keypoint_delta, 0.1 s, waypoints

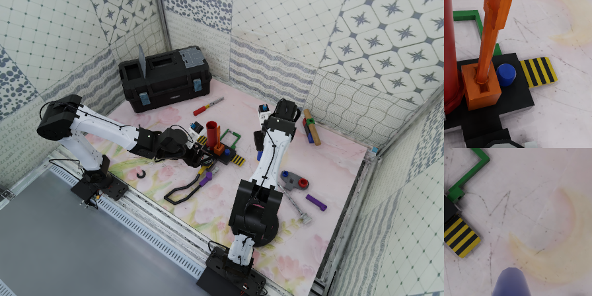R 150 773 531, -9 88 47, 98 -1 20, 30. L -71 843 532, 73 59 35, 58 -25 -78, 70. Camera 964, 0 84 55, 100 0 0

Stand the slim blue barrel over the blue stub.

R462495523504497498442498494 L501499502503500503493503507
